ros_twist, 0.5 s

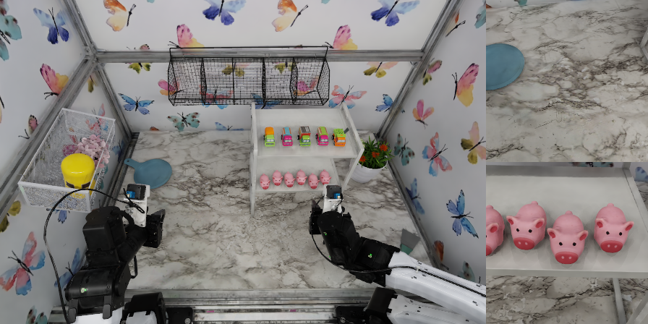R 265 -167 200, 93 0 -37, 1 -100 2, 37. L 202 287 272, 85 -15 -50, -17 -99 0, 39. Camera -126 68 872, 63 -1 -77, -1 -100 1

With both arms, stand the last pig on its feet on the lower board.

right_twist: {linear: {x: 0.000, y: 0.000, z: 0.001}, angular: {x: 0.00, y: 0.00, z: 0.00}}
right_gripper: {position: 0.036}
left_twist: {linear: {x: 0.000, y: 0.000, z: 0.000}, angular: {x: 0.00, y: 0.00, z: 0.00}}
left_gripper: {position: 0.038}
